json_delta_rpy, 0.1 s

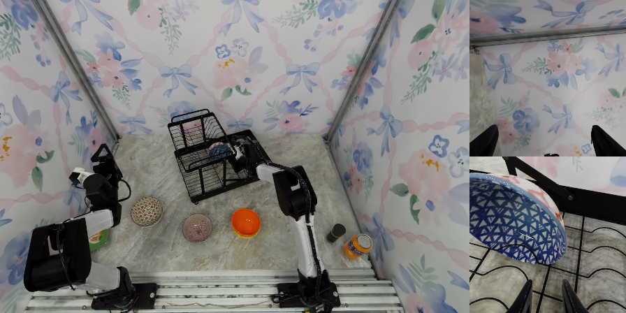R 559 -50 51, 64 53 -56, 63 -77 -1, 30. L 413 412 247, 95 30 9, -6 -12 99, 93. Camera -125 -42 895, 64 -2 -77, -1 -100 2

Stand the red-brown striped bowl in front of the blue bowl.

{"right": {"position": {"x": -6.7, "y": -4.8, "z": 6.9}, "rotation": {"roll": 0.6, "pitch": 2.0, "yaw": -0.4}, "grip": 0.38}}
